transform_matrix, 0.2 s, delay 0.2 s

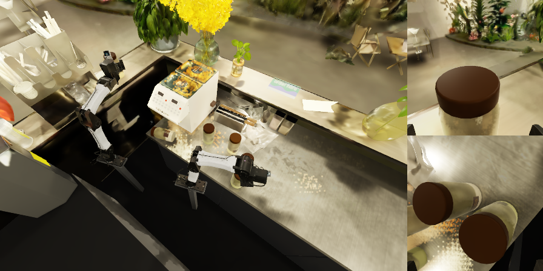R 72 -636 275, 45 -20 -87, -89 -23 -40, 95. L 499 403 475, 77 64 -5, 63 -77 -5, 95. Camera -357 -505 1226, 52 16 -84, 29 -96 0
right matrix: 0.126 -0.886 0.446 0.072 -0.952 -0.234 -0.198 -0.636 0.280 -0.399 -0.873 0.275; gripper: 0.095
left matrix: 0.069 0.634 0.770 0.499 -0.004 -0.772 0.636 0.403 0.998 -0.046 -0.051 0.475; gripper: 0.095

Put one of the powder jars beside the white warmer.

right matrix: -0.092 -0.883 0.461 0.104 -0.991 0.035 -0.131 -0.607 0.099 -0.469 -0.878 0.275
left matrix: 0.069 0.675 0.734 0.536 0.001 -0.736 0.677 0.433 0.998 -0.046 -0.051 0.462
